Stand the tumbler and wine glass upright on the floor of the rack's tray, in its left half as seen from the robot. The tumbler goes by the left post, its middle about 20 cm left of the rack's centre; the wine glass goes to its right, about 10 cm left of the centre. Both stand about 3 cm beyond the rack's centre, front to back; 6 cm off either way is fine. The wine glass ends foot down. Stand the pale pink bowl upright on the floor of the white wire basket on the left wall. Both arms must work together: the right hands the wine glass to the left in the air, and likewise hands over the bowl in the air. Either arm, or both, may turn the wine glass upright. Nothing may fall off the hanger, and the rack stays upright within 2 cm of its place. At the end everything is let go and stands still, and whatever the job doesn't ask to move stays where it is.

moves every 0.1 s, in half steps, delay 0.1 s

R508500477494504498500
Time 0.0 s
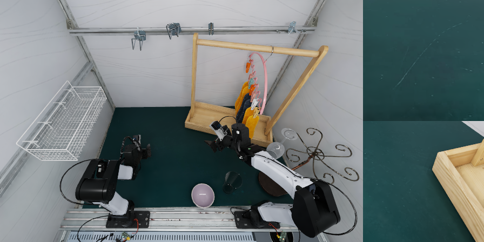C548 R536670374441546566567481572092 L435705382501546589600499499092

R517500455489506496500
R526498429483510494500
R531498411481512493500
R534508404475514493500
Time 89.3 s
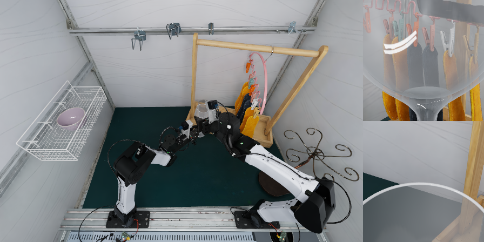C548 R521634379455520587589500546071 L525655380581470551553499415007

R499504497 L500500500499500502540
L500502500499500502524
R501490498
R501486498
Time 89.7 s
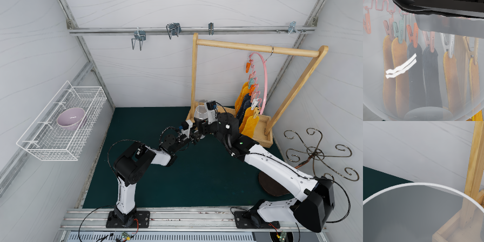C548 R520636379455523586588500547071 L525655380581470551553499415045

R501486498
R503486499 L495504496
R503486499 L489504494496498505500
R503486499 L465504479490498515500
R501486498 L439506463485500524500
R501486498 L439504464485500524500
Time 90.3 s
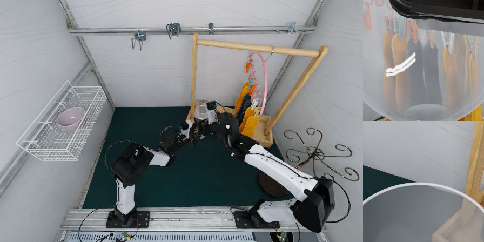C548 R520636379455523586588499547071 L523655379581474552553499415045

R513490518504504501500 L433510467483500530500
R522496538502508501500 L435532469475500540500
R520496537502508501500 L448550474473500539500
R533500549503512497500 L452548474473502537500
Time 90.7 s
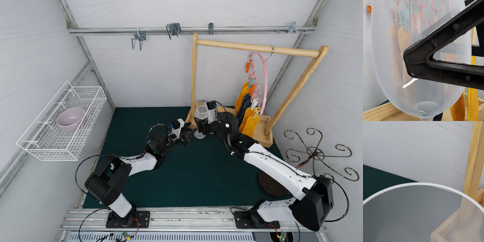C548 R521638381456525586589500546071 L511649373583484554555501416045

R543500552507516494500 L458560474472504536500
R555500565508520490500 L450566473468502539500
R543494552509516493500 L460558477476502531500
R544492553509516493500 L461554466476504530500
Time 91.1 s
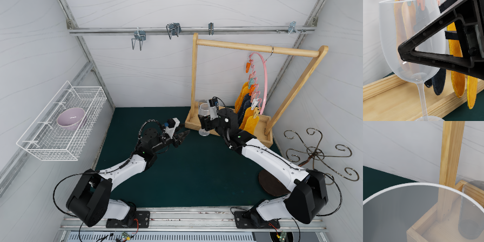C548 R528643389464529589592496539071 L503649370583500555555503417045

R549488557512518492500 L461554462475504527500
R558488568512522490500 L451548454475504527500
R549488557512518492500 L461538460480504520500
R545490557511518493500 L474538467481504516500
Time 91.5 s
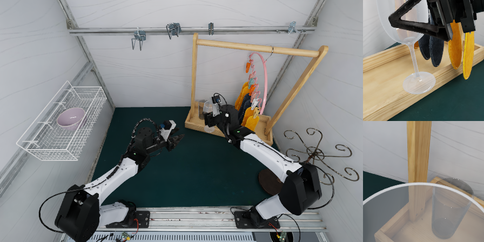C548 R535646398473531591594491531071 L496651365583513555555503417045

R545488564512518496500 L484542475482504515500
R551486576514520497500 L484536479484504513500
R544484561513518499500 L485522482490502509500
R542488560513516500500 L492512488494502504500
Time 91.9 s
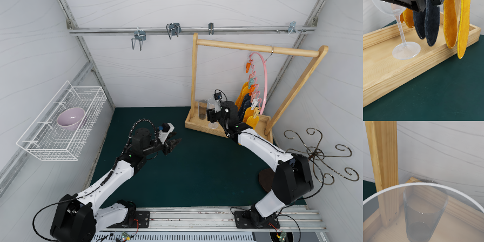C548 R542650407481532593596487524071 L493655362582523553554500416045

R540486566514516503500 L496506492
R545486581516516504500 L498506495
R540486564514514503500 L497504497
R539490561513514505500 L499504497
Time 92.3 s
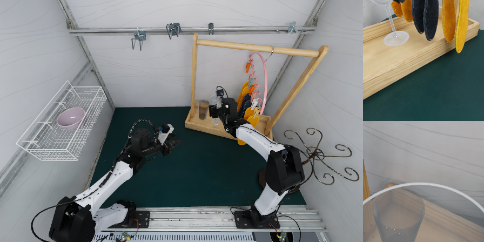C548 R547653418488530594598487517071 L492656361582525552554500416045

R536488564514512507500 L499502497
R540490577515514510500 L499502497
R537490563514512509500 L499502497
R537498561512512513500 L499502497
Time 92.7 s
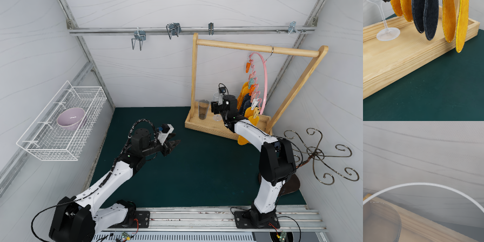C548 R553656428493529596599488511071 L492656361582525552554500416045

R535498562514510514500 L499502497
R539498574517512517500 L499502497
R534496557514510514500
R529510547512508513500
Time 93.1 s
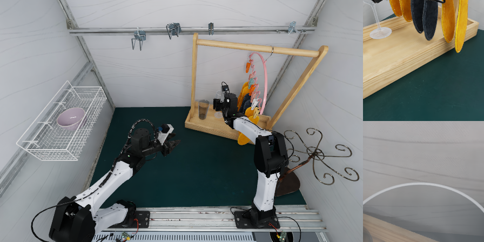C548 R559660437498527596600491505071 L492656361582525552554499416045

R522516538512506513500
R517512536515504512500
R512518526514504509500
R507514515512502507500
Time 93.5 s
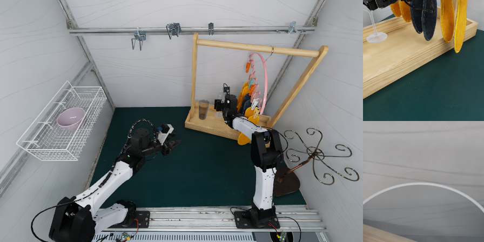C548 R562667443499526597600495502071 L492656360582525552553499415045

R504506508512502507500 L500504500
R503510503511502506500
R504520501507502505500 L500504500
R504526501
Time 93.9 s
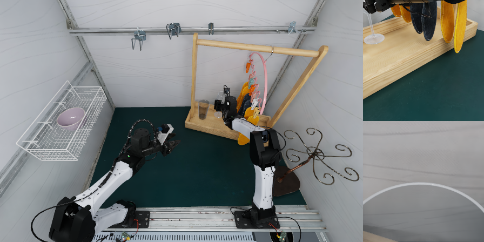C548 R563668444499522597600496502071 L492656360582525552553499415045

R504528501
R504526500 L498504499
R504524500
R504520500
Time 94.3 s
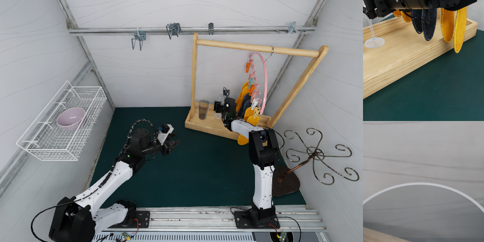C548 R563672444499522597600497502071 L492656360582525552553499415045

R504514500
R504510500 L500504500
R504508500 L500504500
R504508500 L500504500
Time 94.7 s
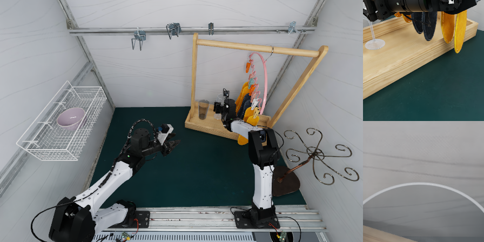C548 R563673444499522598600497502071 L492656360582524552553499415045

R504510500
R504508500 L500504500
R504506500
hold
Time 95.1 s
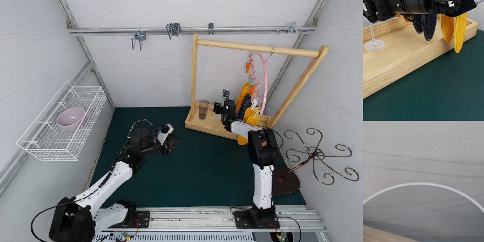C548 R563674444499521598600498501071 L492656360582525552553499415045

R504498501
hold
hold
hold
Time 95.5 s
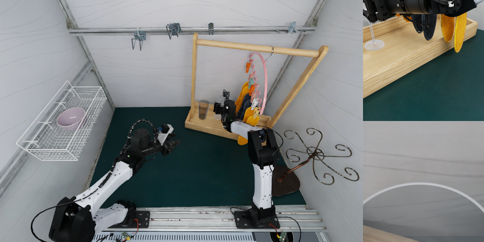C548 R563674444499521598600498501071 L492656360582525552553499415045

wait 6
R500506500
R501512498
R501524498
R501536498
R501540498
R501540498
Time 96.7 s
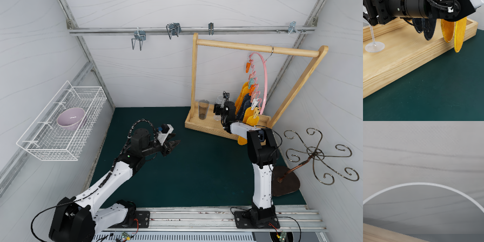C548 R563677444499521598600498501071 L492656360582525552553499415045

R501532498
R500522500
R500516500502500501516
R501516498500500500516
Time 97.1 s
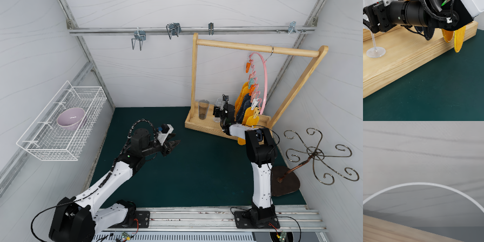C548 R563681444499520598600498501073 L492656360582525552553499415045

R501518496498500499511
R501526496494500498500
R502518490491500497500
R501510485490500498500
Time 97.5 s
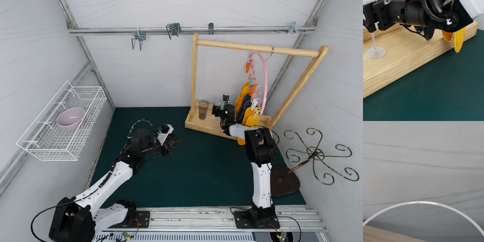C548 R563679445499516599600499501085 L492656360582525552553499415045

R501502458488500498500
R500488430490500498500
R495468409492498497500
R490440407
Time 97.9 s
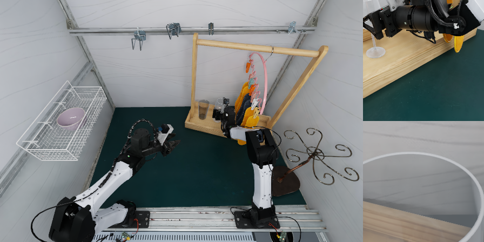C548 R564684438500522598600498501085 L492656360582525552553499415045

R488436429
R469444433502496501500
R459456432496494499500
R452462422492494499500
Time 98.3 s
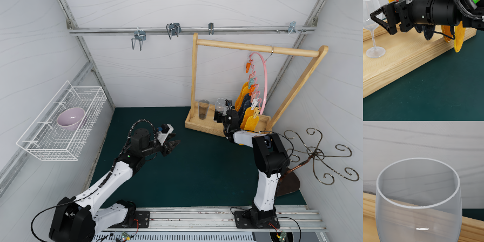C548 R562676428498520598600498502085 L492656360582525552553499415045

R450460417490492498500
R452462416490492498500
R457472414487492495500
R473490435487496495500
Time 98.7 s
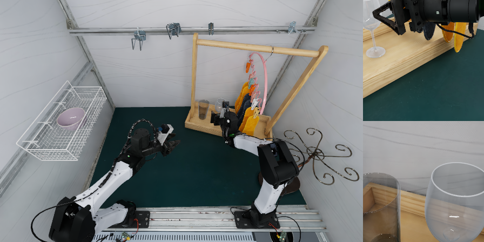C548 R553668417492520598600499508085 L492656360582525552553499415045

R471492434485494494500
R473496435485494494500
R469494429487494495500
R471488434489494496500
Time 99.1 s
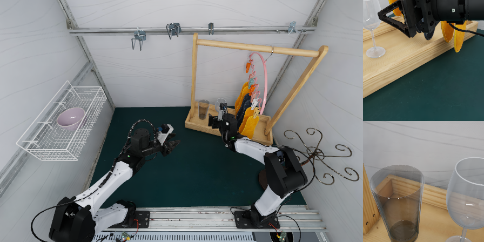C548 R548665408488522597599499513085 L492656360582525552553499415045

R483494449491496497500
R491502456489498496500
R494508459489498496500
R492506459489498496500
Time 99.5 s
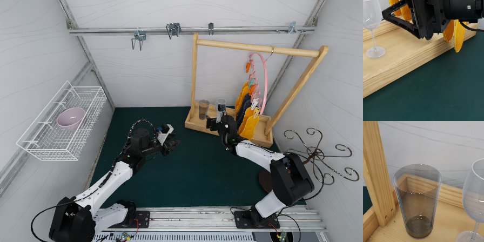C548 R544662403485523596599499516085 L492656360582525552553499415045

R493502461491498497500
R494500464491498497500
R495502466491498495500
R495504466491498495500
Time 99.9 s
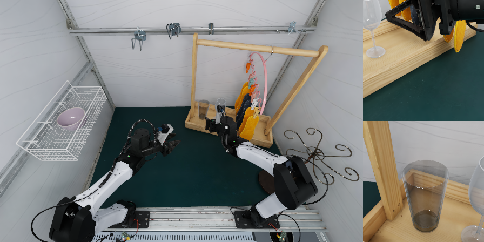C548 R542661399483524596598500517085 L492656360582525552553499415045

R497506467491498495500
R500508472493500495500
R503508475493500495500
R503508480493502495500
